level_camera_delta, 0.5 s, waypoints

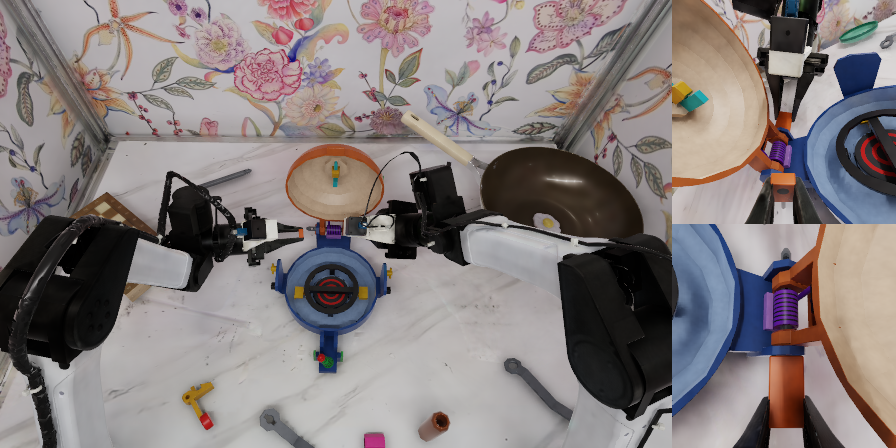R 80 637 437, -56 70 45, 4 -52 85, 24. L -66 607 407, 98 12 18, 11 46 -88, 15. Camera 696, 1 81 58, 100 -1 0

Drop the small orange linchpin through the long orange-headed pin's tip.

R500500500500500500476 L514497512504501498485
